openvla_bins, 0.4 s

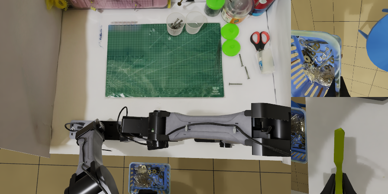R 32 133 785, -1 27 96, -13 -95 27, 13. L 15 361 849, 10 -13 99, -1 99 13, 3. Camera 844, -6 -17 -98

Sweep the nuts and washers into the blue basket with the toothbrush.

143 85 132 133 130 133 0 125 119 82 128 127 127 0
